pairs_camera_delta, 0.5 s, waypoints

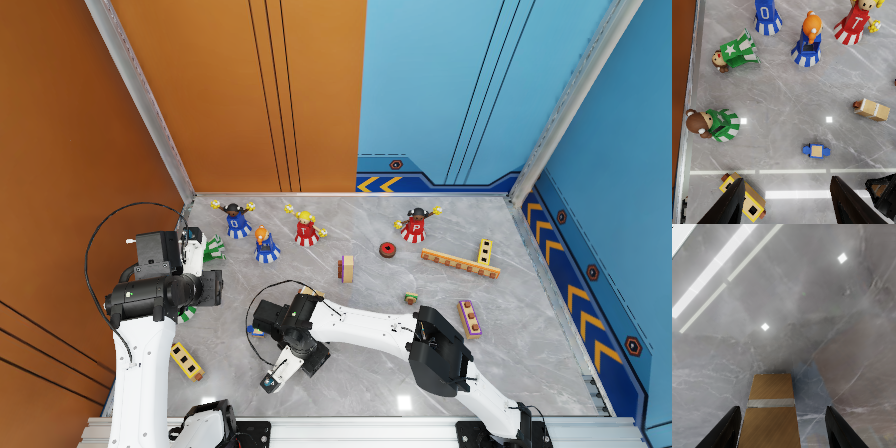R -76 325 828, -6 63 78, -75 -54 38, 62. L -276 128 725, 0 9 100, 100 0 0, 61. Camera 883, 0 -64 -77

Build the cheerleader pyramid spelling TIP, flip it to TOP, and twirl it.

R: position x=+6 y=+11 z=+11 rotation rx=-0.7 ry=+2.0 rz=-1.6 grip=+1 | L: position x=+0 y=+0 z=+0 grip=+1
